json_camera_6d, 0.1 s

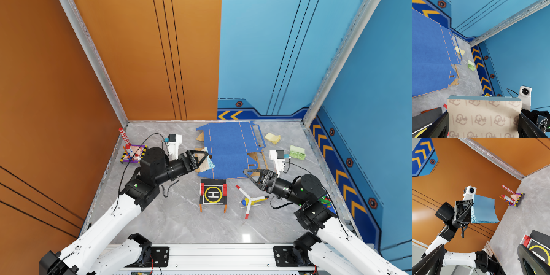R 139 119 654, -89 -38 24, 18 18 97, 89. L -20 71 696, 81 -30 50, 41 -32 -85, 75. Camera 875, -1 -65 -76
{"right": {"position": [0.139, 0.119, 0.654], "rotation": [0.417, -0.904, 0.094, 0.184, 0.185, 0.965], "gripper": 0.089}, "left": {"position": [-0.020, 0.071, 0.696], "rotation": [-0.420, -0.898, 0.135, 0.410, -0.320, -0.854], "gripper": 0.075}}

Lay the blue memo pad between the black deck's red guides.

{"right": {"position": [0.135, 0.104, 0.640], "rotation": [0.483, -0.866, 0.128, 0.049, 0.173, 0.984], "gripper": 0.090}, "left": {"position": [0.009, 0.043, 0.662], "rotation": [-0.383, -0.916, 0.118, 0.222, -0.216, -0.951], "gripper": 0.073}}
